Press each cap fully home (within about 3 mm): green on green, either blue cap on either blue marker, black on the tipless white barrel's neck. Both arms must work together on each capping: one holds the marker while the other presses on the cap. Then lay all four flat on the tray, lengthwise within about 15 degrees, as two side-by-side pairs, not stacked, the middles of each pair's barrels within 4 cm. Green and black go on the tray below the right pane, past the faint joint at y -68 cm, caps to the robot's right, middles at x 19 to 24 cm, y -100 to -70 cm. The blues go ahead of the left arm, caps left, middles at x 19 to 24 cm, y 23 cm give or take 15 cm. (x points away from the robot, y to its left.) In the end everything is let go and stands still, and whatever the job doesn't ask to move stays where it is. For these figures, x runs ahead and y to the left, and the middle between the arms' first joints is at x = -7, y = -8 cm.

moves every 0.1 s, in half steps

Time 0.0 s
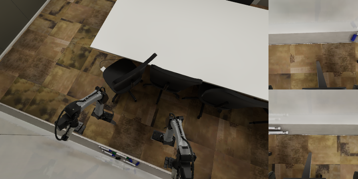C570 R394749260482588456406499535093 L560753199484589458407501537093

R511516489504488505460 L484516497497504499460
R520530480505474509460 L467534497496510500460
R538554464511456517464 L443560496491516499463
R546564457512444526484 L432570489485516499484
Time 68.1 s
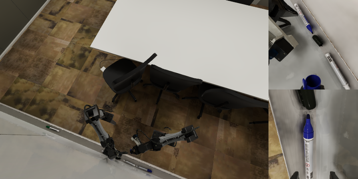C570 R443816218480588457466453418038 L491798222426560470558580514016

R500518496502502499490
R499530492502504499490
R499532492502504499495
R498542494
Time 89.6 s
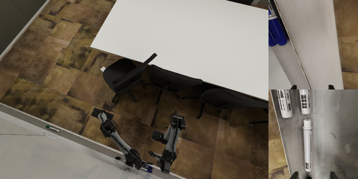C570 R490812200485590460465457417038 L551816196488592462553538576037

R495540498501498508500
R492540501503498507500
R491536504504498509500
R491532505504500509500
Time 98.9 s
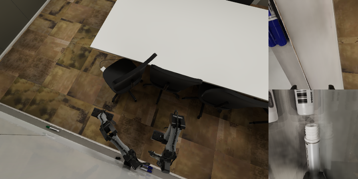C570 R486826197486589457464455418012 L551816197487592462553539576037

R512480508
R515480507
R515480507
R515478507
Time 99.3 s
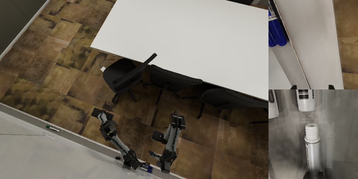C570 R485826197485590458465456418012 L551816197487592462553539576037

R517480504
R518482502498498494490
R516482496496498495490
R515484494493500494490
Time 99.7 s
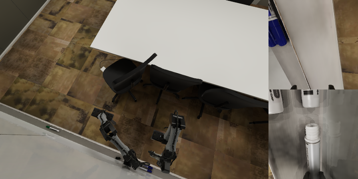C570 R485825198485590460465457417012 L551816197487592462553539576037

R515484494494500496490
R511486496494500496490
R509486496
R505490496
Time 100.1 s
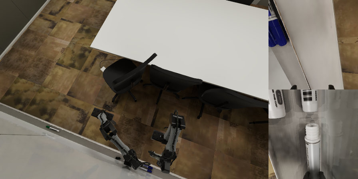C570 R486824198486590459464457417012 L551816197487592462553539576037

R503494497
hold
hold
R498504501
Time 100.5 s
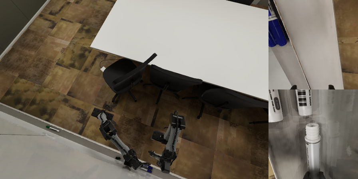C570 R487823197487590458464456418012 L551816197487592462553539576037

R496504501
R497506503
R497504503
R497504503
R497504503
R496504501
R496504501
R496502501
R496502501
hold
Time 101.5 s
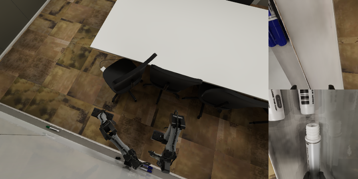C570 R487823198487590458464456418012 L551816197487592462553539576037

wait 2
R497504510511496494490
R494508517518496491490
R492508524523494487490
R493504522520494490490
R491506516518494491490
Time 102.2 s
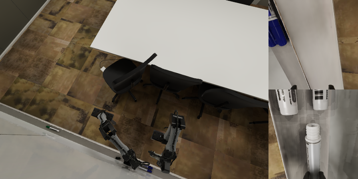C570 R486825200491593464464463415012 L551816197487592462553539576037

R492510514514496493490
R493514511512496493490
R495514508509496496490
R496510506507496497514
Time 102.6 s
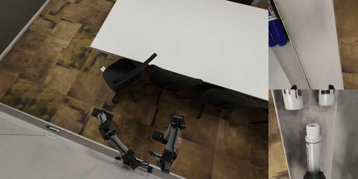C570 R486826201492594466464466413012 L551816197487592462553539576037

R496512506507498497514
R494514507509498496511
R494514507507498497500
R495512504507498497500
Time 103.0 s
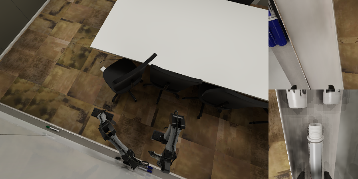C570 R486826202492594468464467413024 L551816197487592462553539576037

R494512502506498498500
R496508500506498498500
R496508500
R496508500
R496508500
